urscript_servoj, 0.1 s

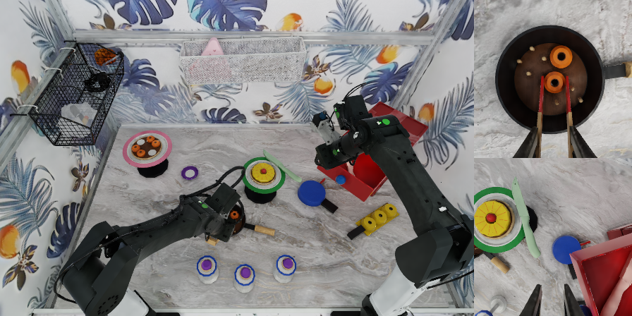R joints 14 98 105 -71 -6 -10, 380 -192 243, 39 21 -90, 43 -90 -3, 23. L joints -41 89 54 -35 -5 -16, 259 98 56, 31 -15 -94, -41 -91 1, 33. Camera -116 58 874, 62 -1 -78, -1 -100 1
servoj([0.2502, 1.7092, 1.8264, -1.2440, -0.1117, -0.1696]) # right
rq_move(192) # right
servoj([-0.7095, 1.5542, 0.9352, -0.6103, -0.0821, -0.2801]) # left
rq_move(165) # left

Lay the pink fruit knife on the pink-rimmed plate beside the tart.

servoj([0.1739, 1.6299, 1.7882, -1.2701, -0.1399, -0.1324]) # right
rq_move(195) # right
rq_move(173) # left
